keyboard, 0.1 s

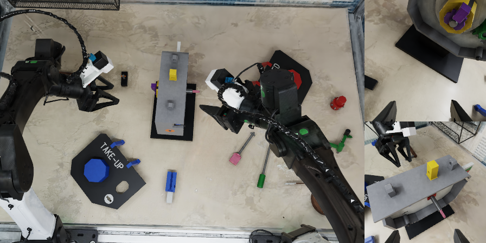R 74 749 294, -72 52 47, 53 -3 85, 57. L -187 889 361, 79 61 8, 36 -34 -87, 54. Camera 1002, 1 95 30, 100 -1 0

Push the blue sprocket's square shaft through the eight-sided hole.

L> a9 f2 s1 k1 q3 j2
